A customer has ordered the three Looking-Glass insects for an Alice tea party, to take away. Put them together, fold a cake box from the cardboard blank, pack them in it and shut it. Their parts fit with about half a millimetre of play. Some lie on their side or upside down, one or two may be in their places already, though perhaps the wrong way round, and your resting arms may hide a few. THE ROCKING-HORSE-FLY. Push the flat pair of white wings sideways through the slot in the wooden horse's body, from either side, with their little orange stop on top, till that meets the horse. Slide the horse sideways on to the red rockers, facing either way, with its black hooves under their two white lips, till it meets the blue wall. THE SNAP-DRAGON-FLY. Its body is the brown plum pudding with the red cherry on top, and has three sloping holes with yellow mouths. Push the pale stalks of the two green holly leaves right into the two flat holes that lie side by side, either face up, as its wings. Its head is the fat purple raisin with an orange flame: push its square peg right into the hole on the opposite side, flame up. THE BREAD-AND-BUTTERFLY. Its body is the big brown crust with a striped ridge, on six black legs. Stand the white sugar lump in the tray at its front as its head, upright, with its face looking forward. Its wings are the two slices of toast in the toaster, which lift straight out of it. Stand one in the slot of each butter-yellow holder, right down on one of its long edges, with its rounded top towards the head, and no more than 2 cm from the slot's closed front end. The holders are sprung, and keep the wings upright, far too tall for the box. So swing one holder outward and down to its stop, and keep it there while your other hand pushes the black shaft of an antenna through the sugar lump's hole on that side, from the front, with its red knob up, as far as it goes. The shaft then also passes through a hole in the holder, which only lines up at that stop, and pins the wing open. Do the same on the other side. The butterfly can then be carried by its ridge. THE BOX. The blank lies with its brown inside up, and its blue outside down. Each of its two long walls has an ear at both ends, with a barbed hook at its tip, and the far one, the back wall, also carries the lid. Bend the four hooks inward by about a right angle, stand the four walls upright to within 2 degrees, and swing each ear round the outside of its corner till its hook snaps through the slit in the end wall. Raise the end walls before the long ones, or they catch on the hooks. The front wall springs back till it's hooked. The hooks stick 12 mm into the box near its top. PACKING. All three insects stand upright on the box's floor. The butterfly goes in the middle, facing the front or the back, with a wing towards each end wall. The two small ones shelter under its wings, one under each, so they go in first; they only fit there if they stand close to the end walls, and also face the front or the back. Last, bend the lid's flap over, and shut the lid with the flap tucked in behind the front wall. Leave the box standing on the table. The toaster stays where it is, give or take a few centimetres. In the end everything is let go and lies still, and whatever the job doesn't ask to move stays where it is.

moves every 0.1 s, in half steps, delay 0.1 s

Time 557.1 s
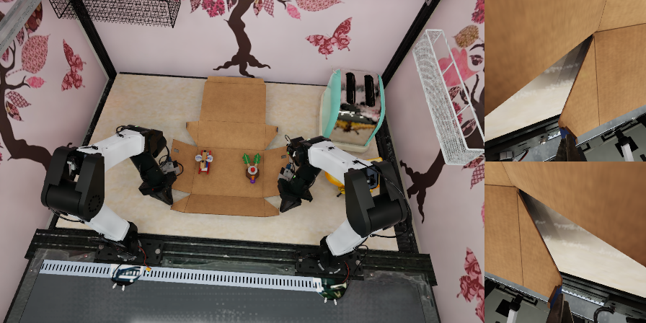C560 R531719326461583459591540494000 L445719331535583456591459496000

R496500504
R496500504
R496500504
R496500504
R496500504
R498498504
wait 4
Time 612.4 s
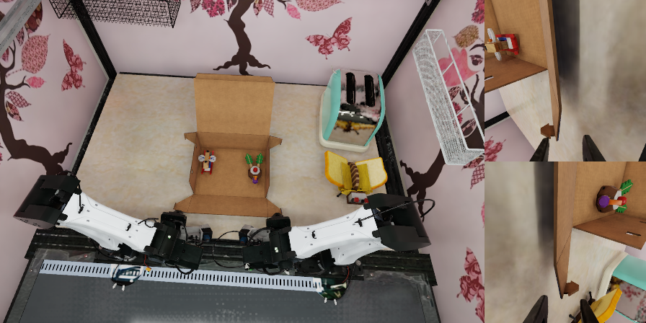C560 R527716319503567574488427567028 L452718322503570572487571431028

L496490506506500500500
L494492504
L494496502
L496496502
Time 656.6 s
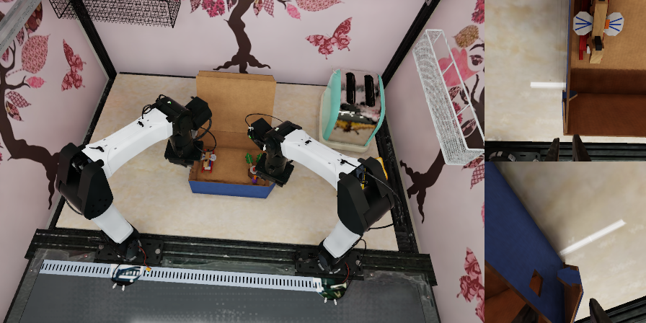C560 R524711348501600500589499454040 L459700356500600500600500491012

hold
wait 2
R498500502500496502493
R498500502500494502493
R496500502500484502486
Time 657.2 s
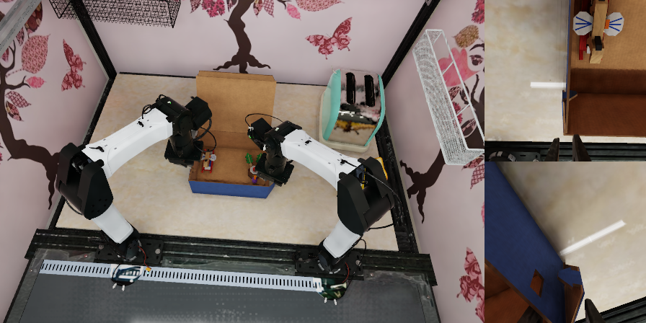C560 R524711348500600500589500455033 L459700356500600500600500491012

R496500502500476502489
R494500500500470500487
R494500498498466500492
R494500498498464498491
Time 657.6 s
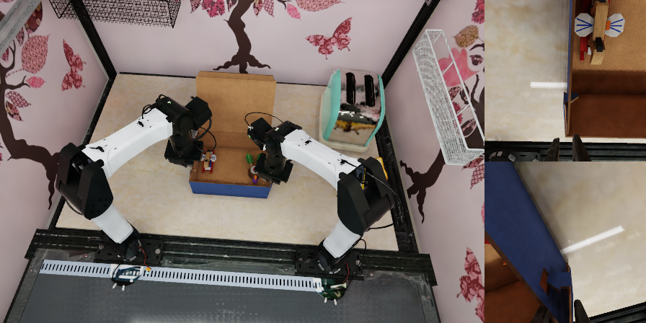C560 R524711349499600501594501465017 L459700356500600500600500491012

R492500499498460498494
R492498499498460498492
R492498499498462498493
R492498499498474500494
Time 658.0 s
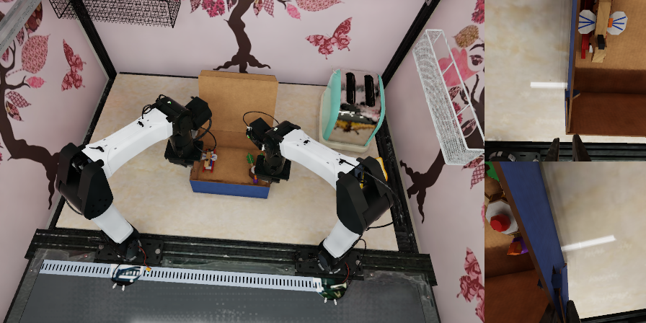C560 R523711348500600501598500483007 L459700356500600500600500491012

R496498500498484500500
R496498498498488500500
R496498498498492500500
R496498498498494500496
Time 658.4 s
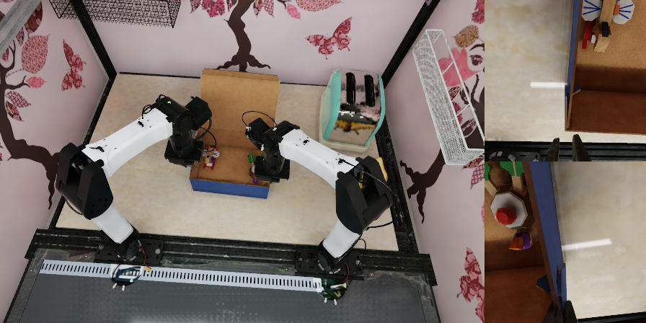C560 R523711348500600501599500489005 L459700356500600500600500491012

R496498498498494500514
R496498498498494500496
R496498500498494500495
R494496500500496502495
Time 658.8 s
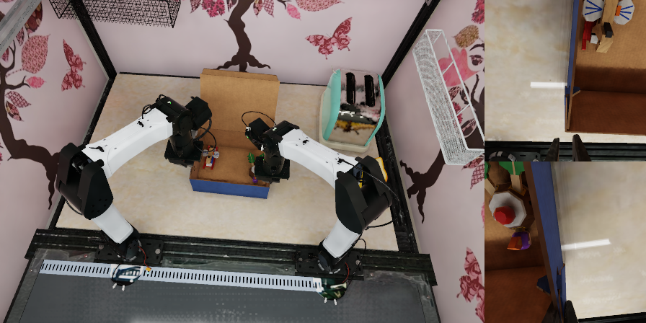C560 R523712348500600500600500490005 L459700356500600500600500491012

R496496500
R496496500
R496496500500496500514
R496496500500496500496
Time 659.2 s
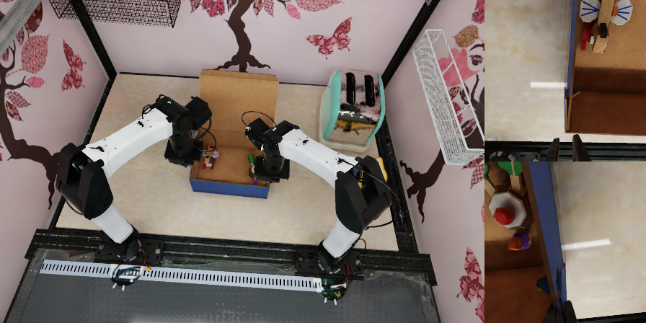C560 R523712348500600500600500490006 L459700356500600500600500491012

R496496500500496500495
R496496500500498502495
R496496500
R496496500
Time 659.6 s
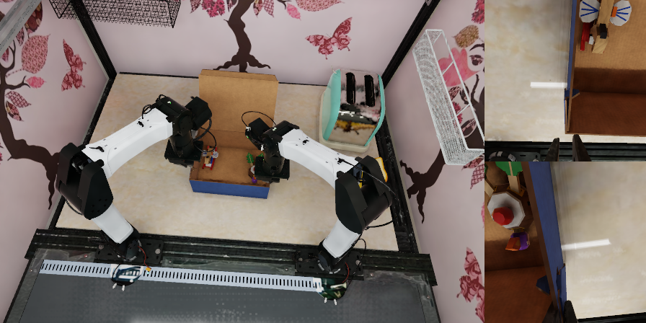C560 R523712348500600500600500491005 L459700356500600500600500491012

R498498500500498500516
R500500500500500500516
R500500500500500500513
hold
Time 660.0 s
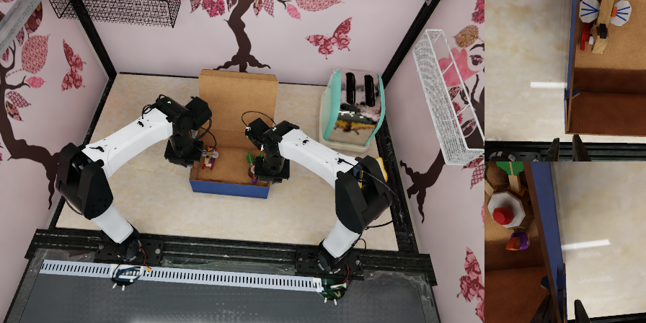C560 R523712348500600500600500491019 L459700356500600500600500491012

R498488502
R496478504
R496460504502502502500
R496450504
R500440500
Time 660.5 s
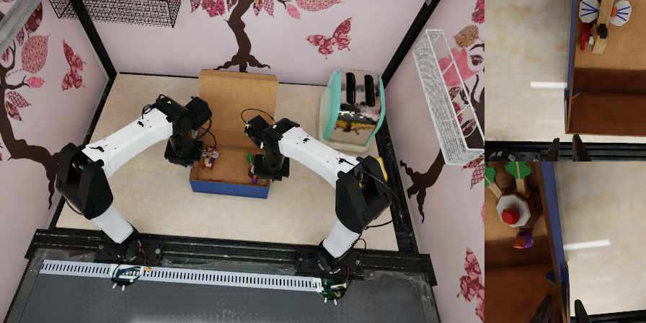C560 R522709349500600501600500491020 L459700356500600500600500491012

R504432496
R506448494
R507468491
R507484489
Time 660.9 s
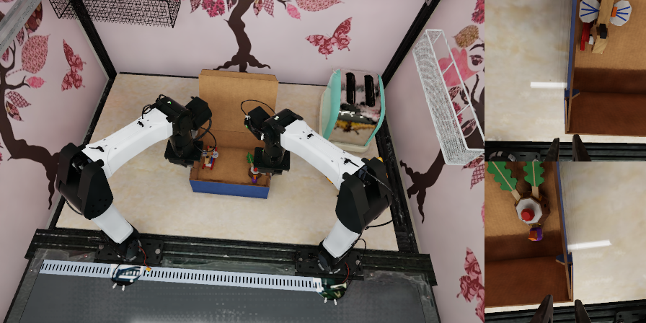C560 R521701350499600502600501491020 L459700356500600500600500491012

R506486494
R502486498
R500486500
R500486500
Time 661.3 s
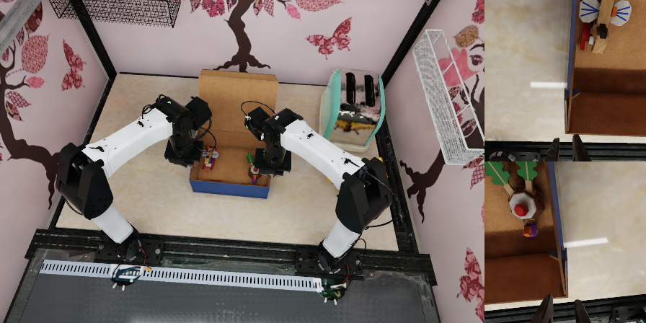C560 R522701349500600500600500491020 L459700356500600500600500491012

R500486500
R500488502
R498488502
R498488502
R498486502
R498488502
R498488502
R500488500
R500488502
R501484518511488507509 L501496516506514494517
R505482534515472511509 L500492532509528489517
R508478548521462516505 L501490544515542483509
R510476555526456520500 L502486552519548481500
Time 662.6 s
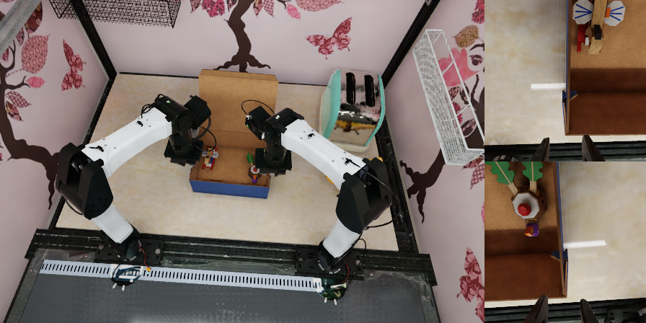C560 R523701350499600502600501499028 L459700357503600501599497485028

R508476558526452520500 L504484556520552478500
R504480554526448520500 L508482554522556476500
R502484554526446520500 L508482556522556476500
R500484552526446522500 L510480555522558476500
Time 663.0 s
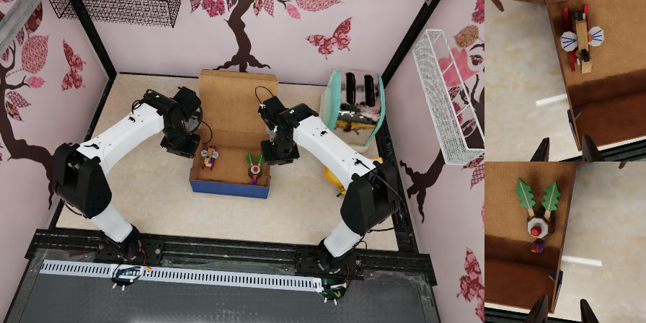C560 R525698359490599511598507520028 L458699365513599506593490464028

R500480552526444522500 L512478555524558476500
R498478554528444522500 L514478557524558474500
R496478554528444522500 L517476561524558474500
R494478555528444524500 L519476565526558474500
